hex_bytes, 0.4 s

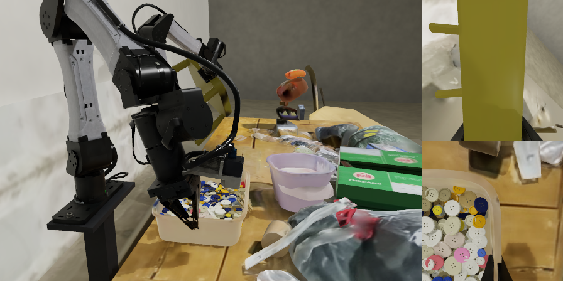R -32 284 507, 32 95 -5, -15 0 -99, 2. L -4 150 1627, 0 43 90, 78 -57 27, 46. Camera 668, 0 27 96, 100 0 0

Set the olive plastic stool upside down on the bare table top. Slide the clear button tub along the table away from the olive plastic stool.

8037F7802800800800FFF8118A67117AB7FB936FD2
